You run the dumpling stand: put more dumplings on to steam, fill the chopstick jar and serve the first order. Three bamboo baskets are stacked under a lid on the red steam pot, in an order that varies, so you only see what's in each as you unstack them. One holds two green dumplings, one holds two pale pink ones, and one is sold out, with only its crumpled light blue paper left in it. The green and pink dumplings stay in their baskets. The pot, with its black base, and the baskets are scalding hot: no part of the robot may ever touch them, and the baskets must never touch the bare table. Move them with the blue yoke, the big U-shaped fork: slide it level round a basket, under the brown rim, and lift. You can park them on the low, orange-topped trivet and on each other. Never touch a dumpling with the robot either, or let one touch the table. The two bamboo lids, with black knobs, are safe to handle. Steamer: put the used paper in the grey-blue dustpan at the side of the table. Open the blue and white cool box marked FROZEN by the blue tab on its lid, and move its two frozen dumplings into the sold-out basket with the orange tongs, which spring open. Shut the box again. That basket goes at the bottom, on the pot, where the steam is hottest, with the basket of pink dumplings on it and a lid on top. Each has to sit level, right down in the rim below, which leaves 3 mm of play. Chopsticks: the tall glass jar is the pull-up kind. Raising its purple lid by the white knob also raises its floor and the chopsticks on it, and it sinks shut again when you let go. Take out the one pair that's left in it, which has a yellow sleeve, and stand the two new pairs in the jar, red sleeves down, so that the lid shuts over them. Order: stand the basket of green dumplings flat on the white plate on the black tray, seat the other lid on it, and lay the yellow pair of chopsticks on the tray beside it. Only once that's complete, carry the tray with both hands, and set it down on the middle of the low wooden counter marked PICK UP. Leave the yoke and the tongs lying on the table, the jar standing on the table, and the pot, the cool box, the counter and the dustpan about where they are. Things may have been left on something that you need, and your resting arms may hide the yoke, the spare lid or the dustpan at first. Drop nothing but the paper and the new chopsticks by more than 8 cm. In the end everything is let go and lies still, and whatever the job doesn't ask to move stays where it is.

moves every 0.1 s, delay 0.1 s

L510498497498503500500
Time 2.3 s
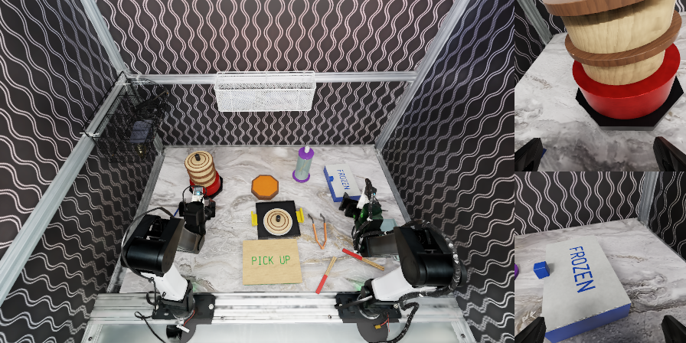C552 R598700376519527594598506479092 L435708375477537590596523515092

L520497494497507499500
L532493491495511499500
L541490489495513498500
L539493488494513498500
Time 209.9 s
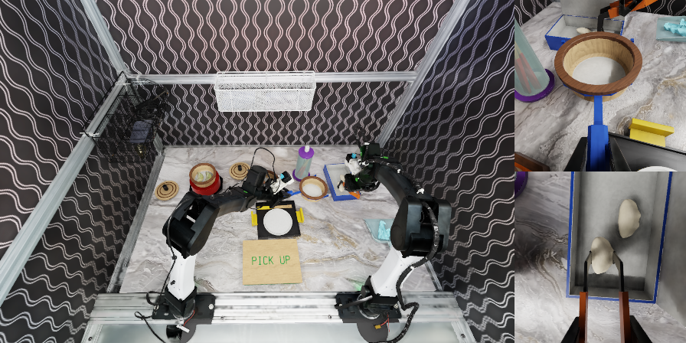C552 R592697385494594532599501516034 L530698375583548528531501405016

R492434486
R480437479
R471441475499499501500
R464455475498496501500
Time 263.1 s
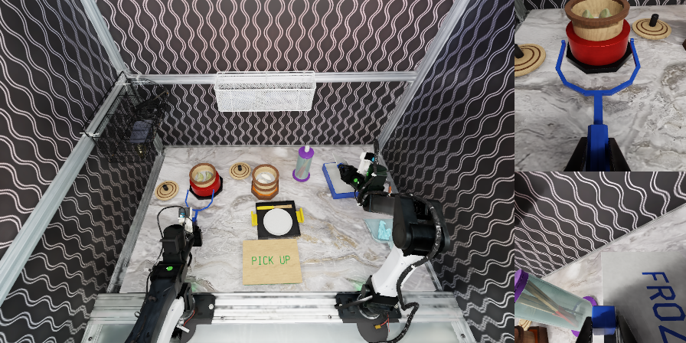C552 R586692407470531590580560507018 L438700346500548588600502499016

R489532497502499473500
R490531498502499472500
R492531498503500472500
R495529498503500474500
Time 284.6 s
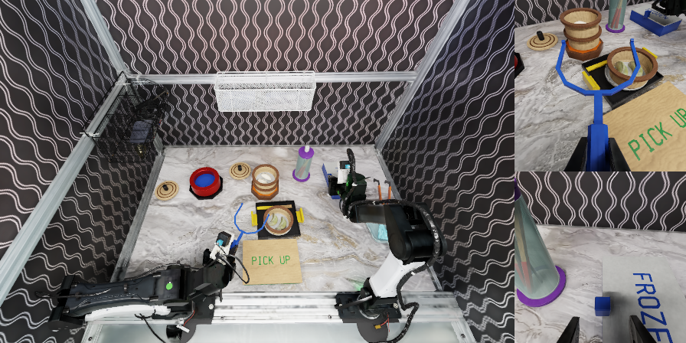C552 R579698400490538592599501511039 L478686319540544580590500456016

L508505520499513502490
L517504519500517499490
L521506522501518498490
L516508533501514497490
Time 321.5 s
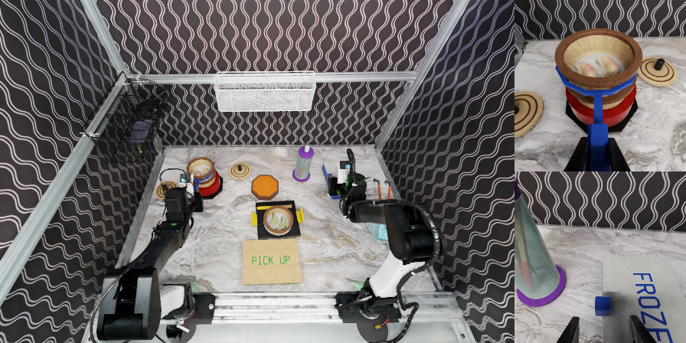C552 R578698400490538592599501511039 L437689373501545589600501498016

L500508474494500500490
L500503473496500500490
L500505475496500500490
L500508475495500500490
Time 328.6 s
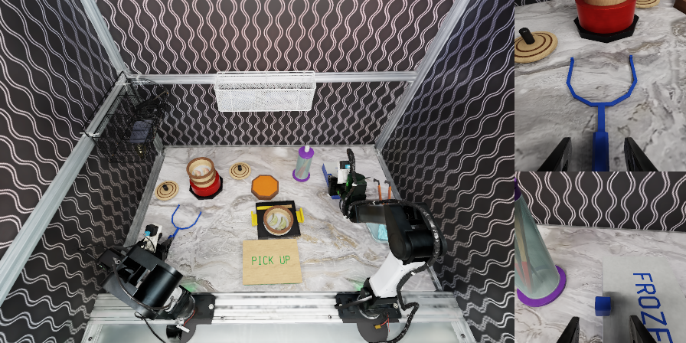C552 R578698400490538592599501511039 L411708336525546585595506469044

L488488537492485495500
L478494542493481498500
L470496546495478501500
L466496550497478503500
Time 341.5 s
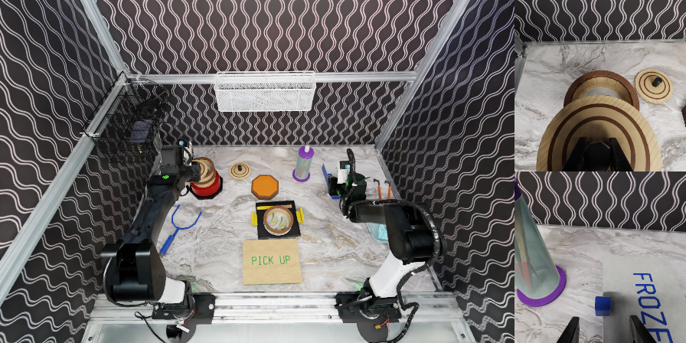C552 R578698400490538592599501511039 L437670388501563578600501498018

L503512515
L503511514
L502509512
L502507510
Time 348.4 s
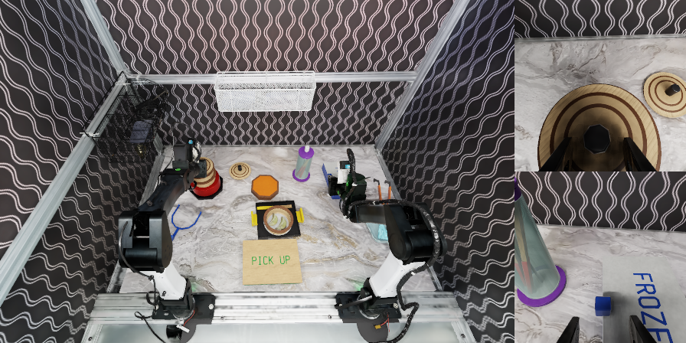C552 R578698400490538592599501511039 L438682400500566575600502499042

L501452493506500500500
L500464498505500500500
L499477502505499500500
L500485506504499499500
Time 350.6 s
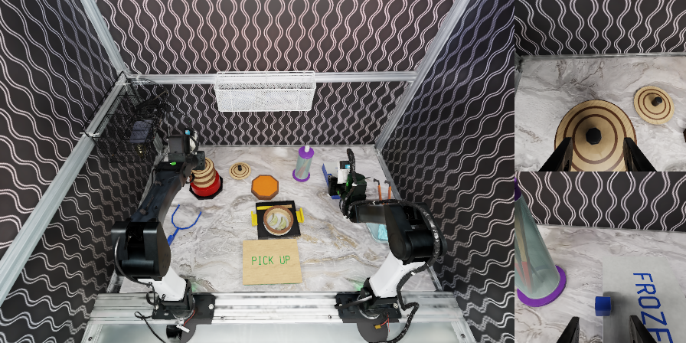C552 R578698400490538592599501511039 L441666401501560580600501498042

L533516512492496500500
L530527510490495500500
L527530511491494501500
L528529513492494501500
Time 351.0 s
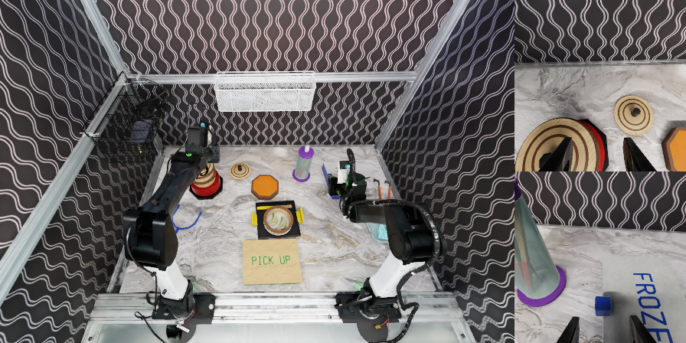C552 R578698400490538592599501511039 L454666407502561579600500498042

L520525508493495501500
L518528508493495501500
L518532509494495501500
L523536513494495502500
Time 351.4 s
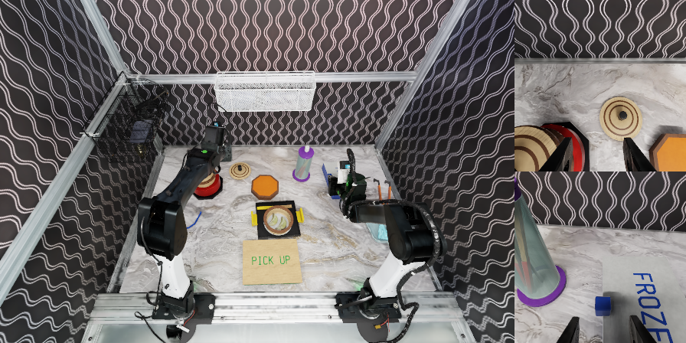C552 R578698400490538592599501511039 L463671411500564577600499501042

L518533509494496502500
L517535509495496502500
L514535510496496501500
L516540513497495501500
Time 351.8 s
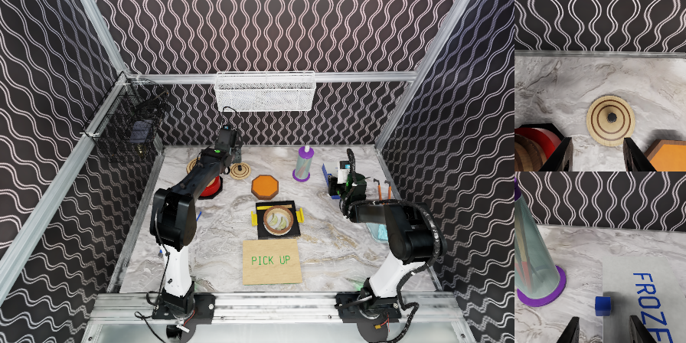C552 R578698400490538592599501511039 L470680415499567574600499502042

L511535510497496502500
L511536508497497502500
L507531507498497502500
L505529508499497501500
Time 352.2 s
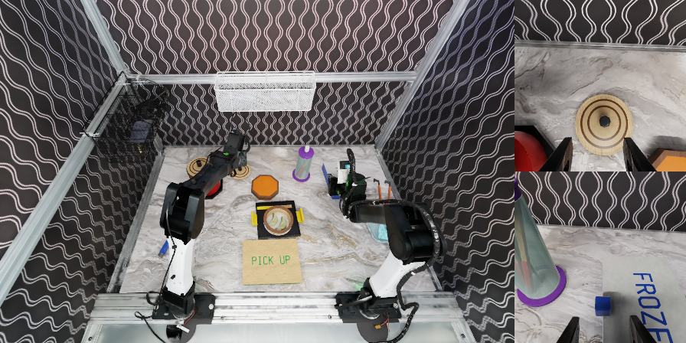C552 R578698400490538592599501511039 L475689418497569573600500505042

L504529507498497501500
L503527504498498502500
L502523503498498502500
L501521501
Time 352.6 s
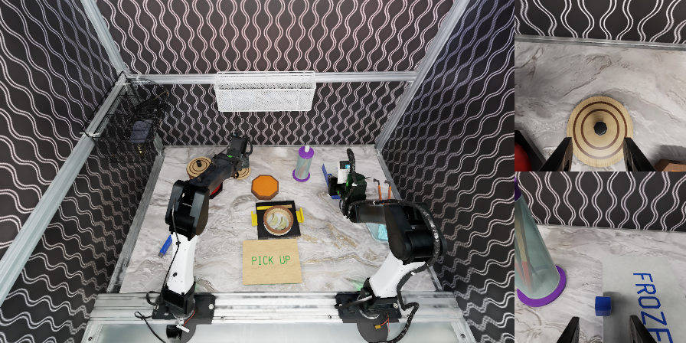C552 R578698400490538592599501511039 L476695421496569572600499507042

L500520500
L499522499498499502500
L499524498497499502500
L498527496496499503500
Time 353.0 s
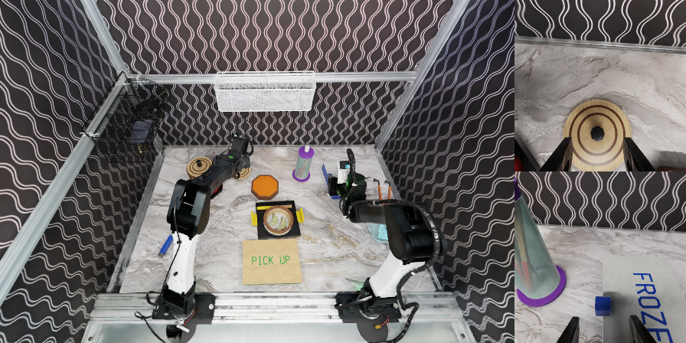C552 R578698400490538592599501511039 L477696422496567574600498507042

L498529495495499503500
L497528494495499503500
L497526493495499503500
L497524492495499503500
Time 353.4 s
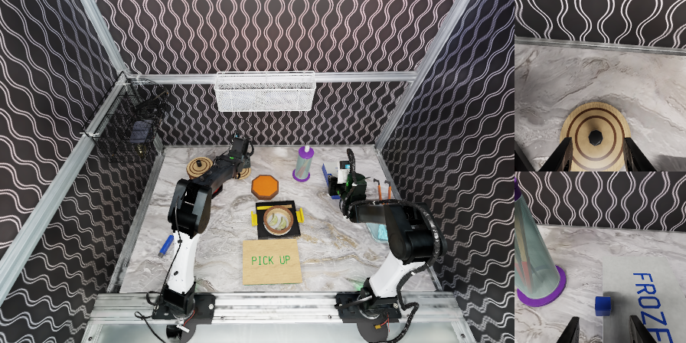C552 R578698400490538592599501511039 L477697423496567574600497507042

L496525492495499504500
L496525491494500504500
L497523492495500504500
L498515494496500503500
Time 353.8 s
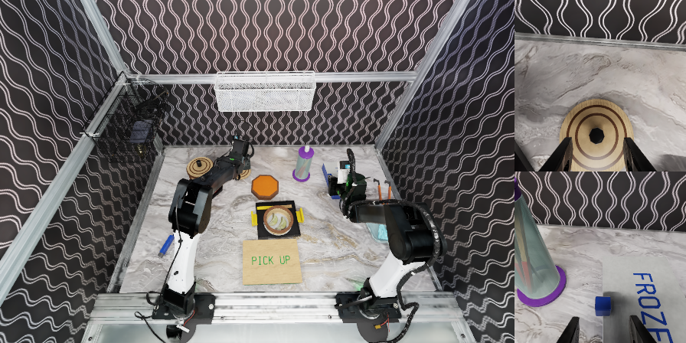C552 R578698400490538592599501511039 L477701422495568573600499508042

L499507497
hold
hold
hold
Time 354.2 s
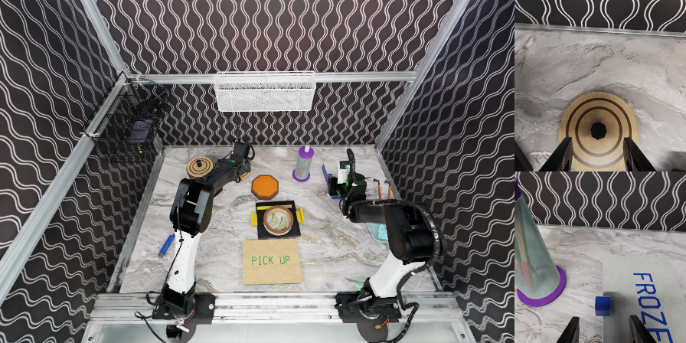C552 R578698400490538592599501511039 L477704421494569572600500508042

hold
L499505504
L499510509
L499516513
L501515515
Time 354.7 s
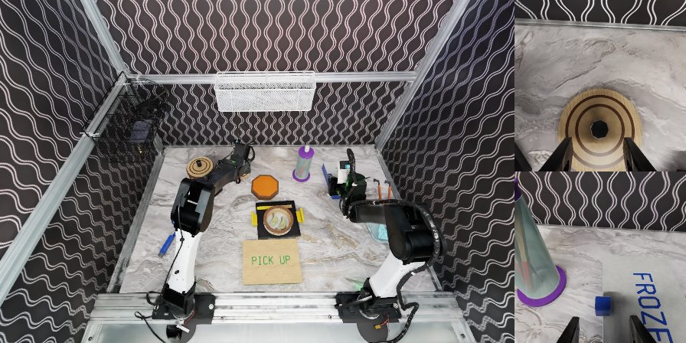C552 R578698400490538592599501511039 L477707421493571570600502508042

L502506515503501498500
L502499514505501497500
L502495514506501497500
L501496513506500497500
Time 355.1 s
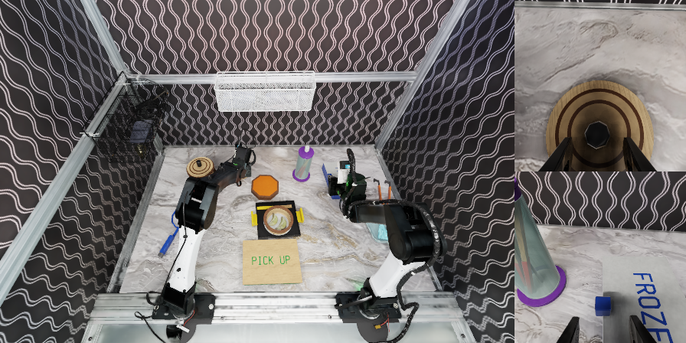C552 R578698400490538592599501511039 L477714422493573568600503507042

L500500511504500497500
L500502509503500498500
L499503508503500498500
L499503507503500498500
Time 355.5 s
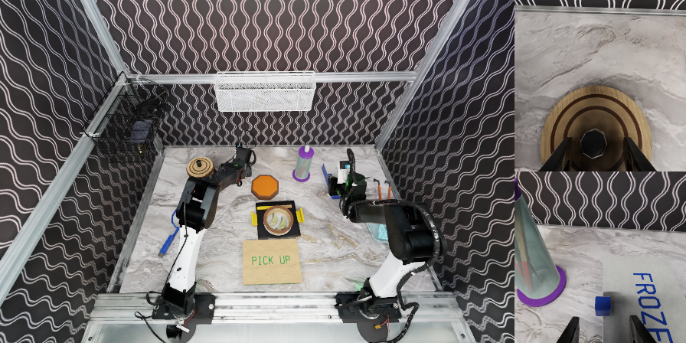C552 R578698400490538592599501511039 L477715423493572570600503507042

L499502507503500498500
L498502506502500498500
L498503505
L498502504
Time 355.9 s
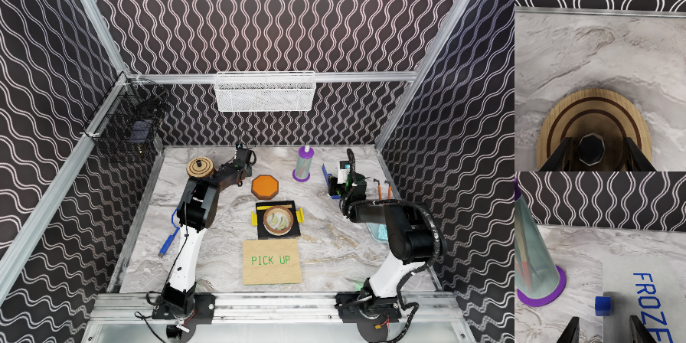C552 R578698400490538592599501511039 L478715424493571570600502507042

L498501504
L498499504
L498499504
L498500503502500498469
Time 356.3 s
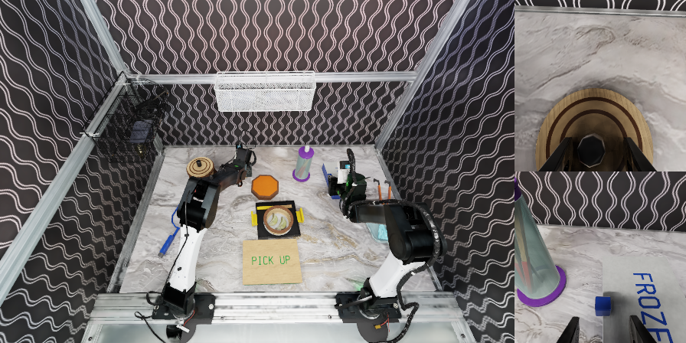C552 R578698400490538592599501511039 L477715424493570571600502507042

L499501502501500499469
L500502501500501499483
L501502499499501500493
L501502499499501500493
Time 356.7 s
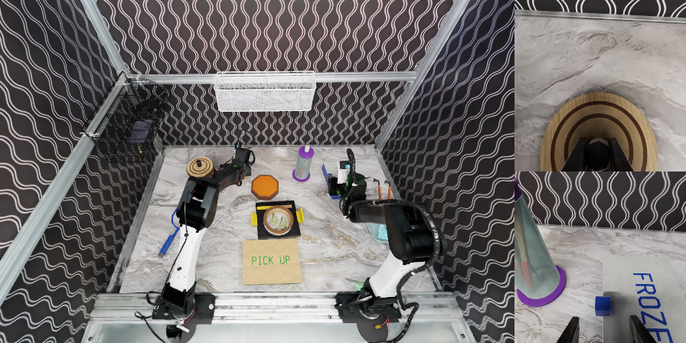C552 R578698400490538592599501511039 L477715425494569572600501508019

L501502499499501500493
L501502499
L501502499
hold
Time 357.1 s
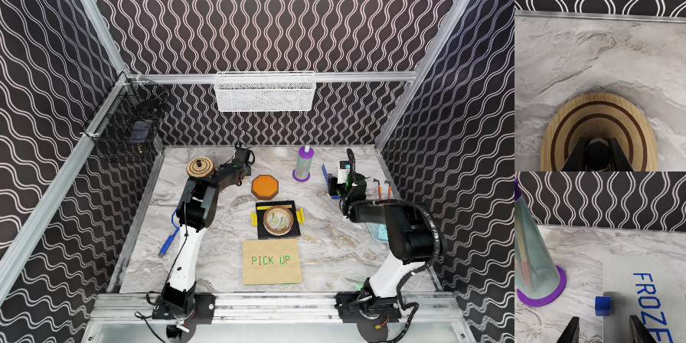C552 R578698400490538592599501511039 L477715425494569572600501507019

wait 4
L500482499501499500490
L500462500502499499490
L503449493
L506436486
L513427472504500498490
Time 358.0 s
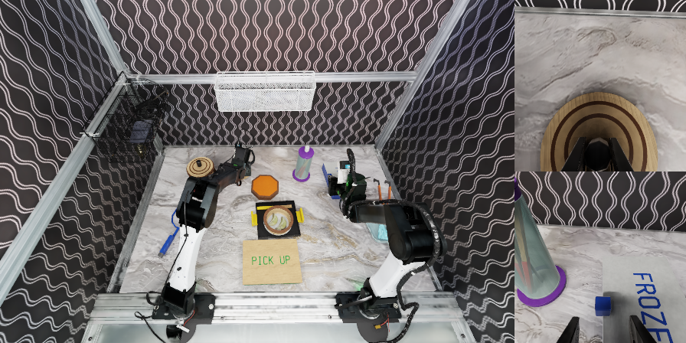C552 R578698400490538592599501511039 L477714424494572569600502507019

L512431479506499498490
L517434468507499498490
L516446465505503499490
L512455458503506500490
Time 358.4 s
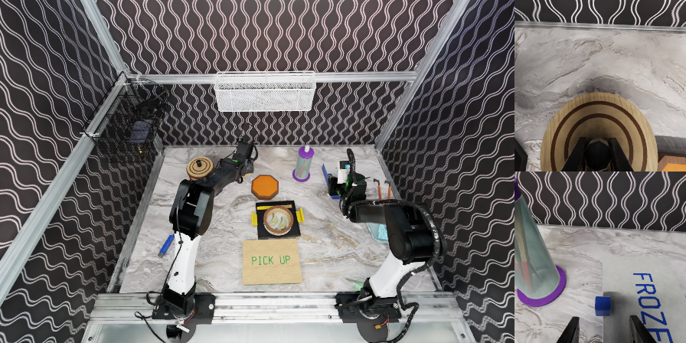C552 R578698400490538592599501511039 L481701416497571570600500504019

L512454461504509500490
L514453462506512499490
L517454462506515499490
L518456461506516499490
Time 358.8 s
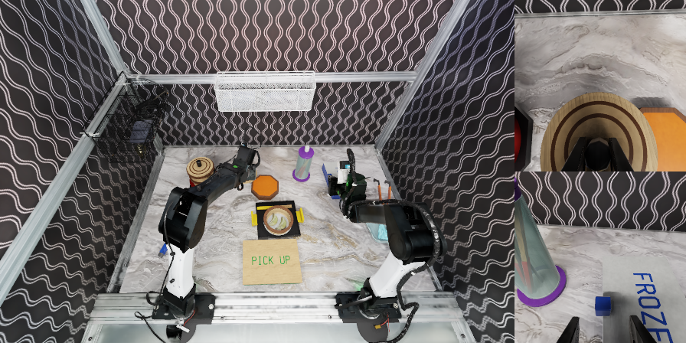C552 R578698400490538592599501511039 L485695403503573568600501495019

L520458461506517499490
L520461460506517499490
L520464459505517499490
L519469457505518499490
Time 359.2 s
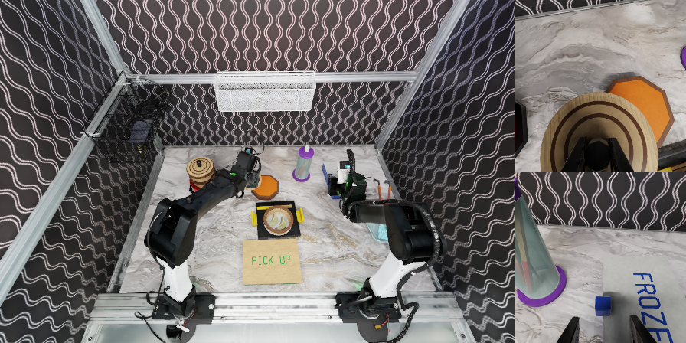C552 R578698400490538592599501511039 L490689391514573567598501479019

L519472456505518499490
L518475455505518499490
L520476456505518498490
L520478456505518498490
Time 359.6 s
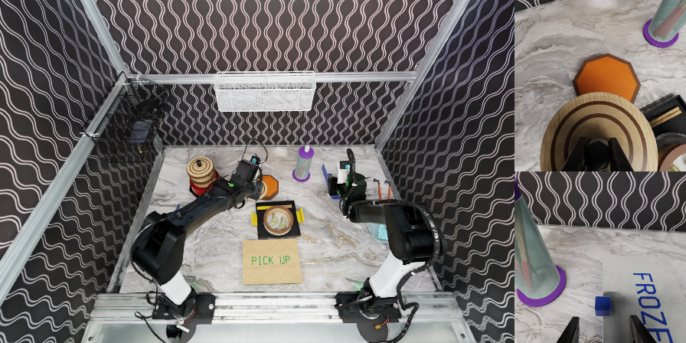C552 R578698400490538592599501511039 L496687377526573563592501462019

L520480458505518497490
L520483458505518497490
L520486458505518497490
L520487459505517497490
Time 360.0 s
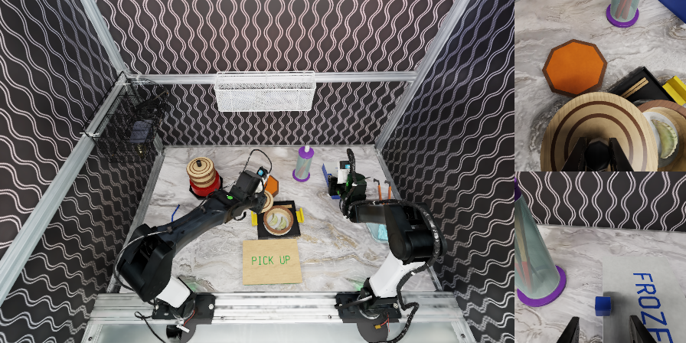C552 R578698400490538592599501511039 L501687363536574557584501446019

L516484473506512496490
L515484478507511495490
L514485482507510495490
L514486480506510495490
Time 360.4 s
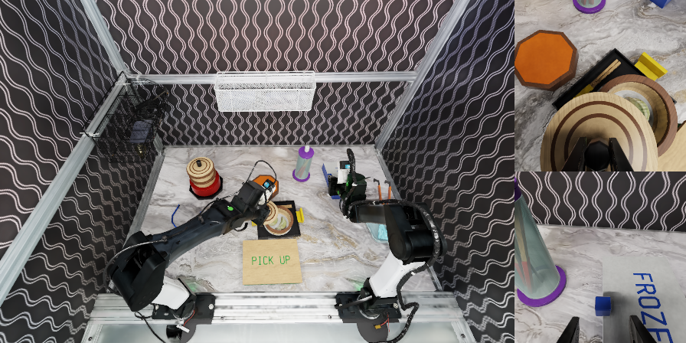C552 R578698400490538592599501511039 L505690353543575551576501435019

L514484482506509495490
L512482486507507495490
L510481492507505495490
L508483495506504494490
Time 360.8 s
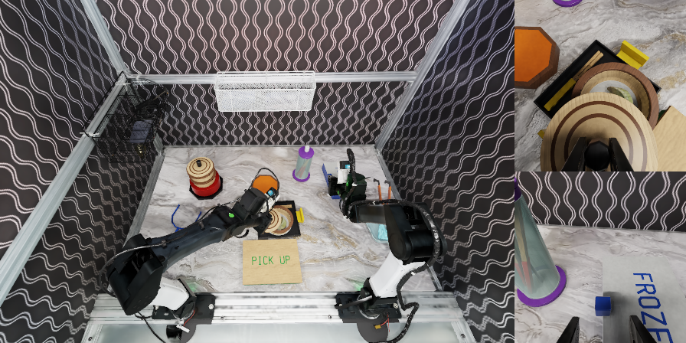C552 R578698400490538592599501511039 L508692347547575547570501429019

L507484497506503494490
L507487496506503494490
L508486495506503495490
L509486495506504494490
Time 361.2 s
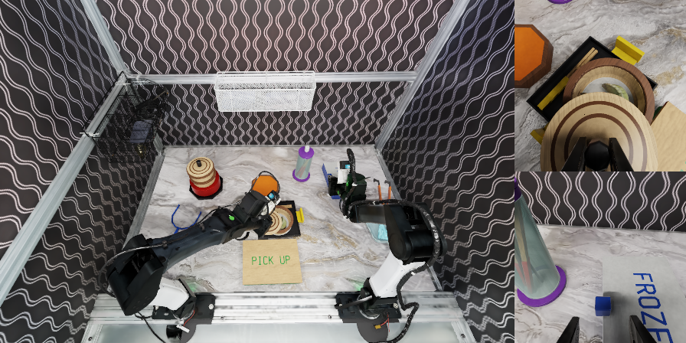C552 R578698400490538592599501511039 L508694346548575546569500427019

L508484497507503494490
L507483499506502494490
L507480500506502494490
L507478501507502494490
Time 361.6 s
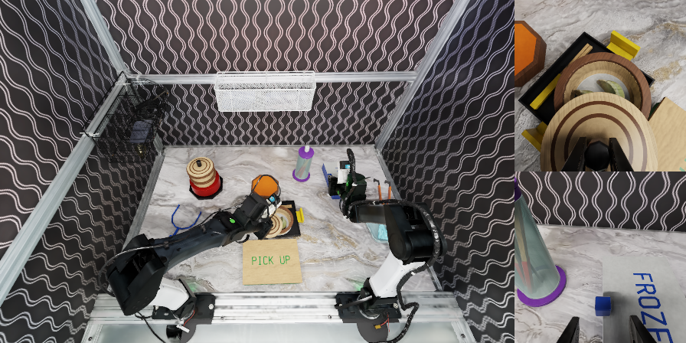C552 R578698400490538592599501511039 L509695344549575545567500426019

L506478501506501494490
L506479501506501495490
L505482501505501495490
L503488502504500497490
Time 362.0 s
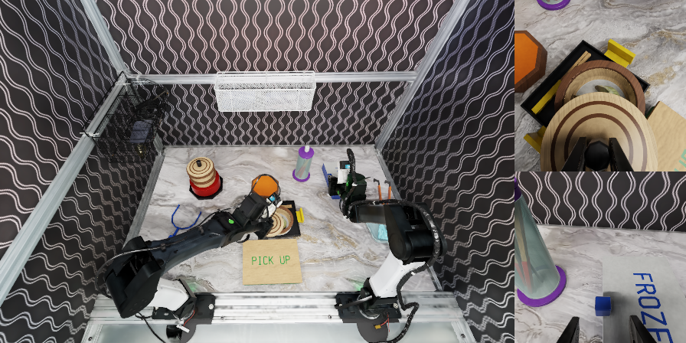C552 R578698400490538592599501511039 L510692344552572546567500425019

L501495502
hold
hold
hold
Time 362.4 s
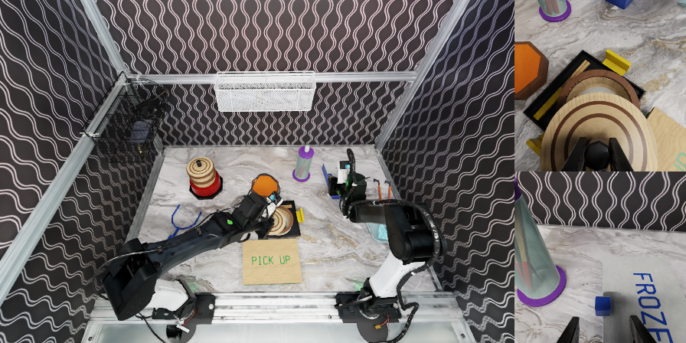C552 R578698400490538592599501511039 L511690345554570548566501425019

hold
L509500509501500499490
L518499517
L525501522501500498490
L529501525
L523502521502500497490
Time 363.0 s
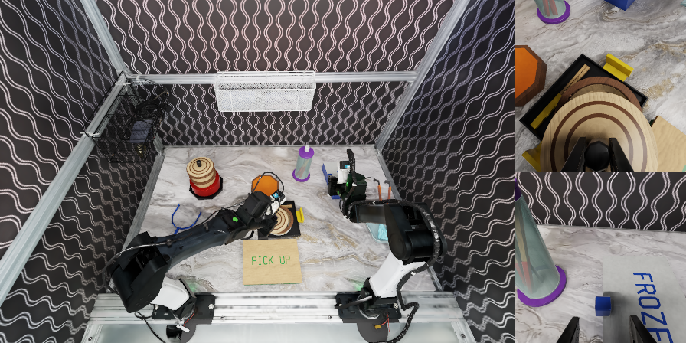C552 R578698400490538592599501511039 L515692348553570548566501425019

L517504516
L511506511
L507509508501500499490
L503508504
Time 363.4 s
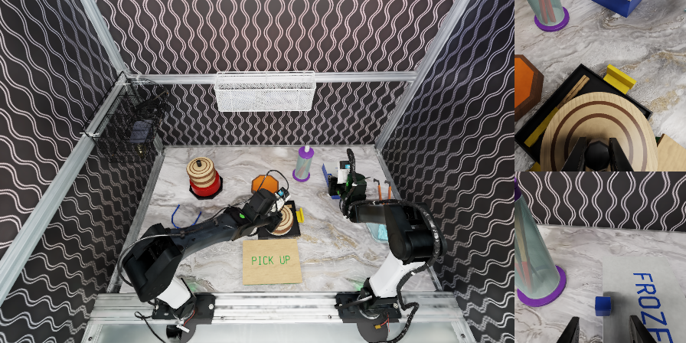C552 R578698400490538592599501511039 L519693352554568549566501425019

L500509501499500501490
L498509500
L498509500498500502490
L499508500
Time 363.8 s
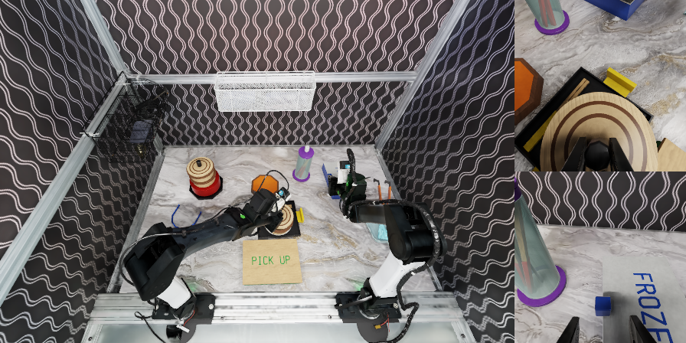C552 R578698400490538592599501511039 L519694352555567549566501425019

L499508500
L499512500
L499515500
L499517500
L499517501
L500515501
L501513502
